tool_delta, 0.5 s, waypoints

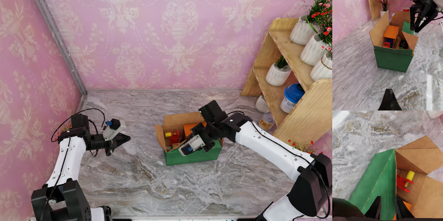R 92 710 395, -55 82 13, -53 -47 70, 22. L -157 687 404, 84 41 35, 38 -1 -92, 0. Camera 891, 0 78 62, 100 0 0

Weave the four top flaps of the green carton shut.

R442484380478506566478 L500500500500500500500
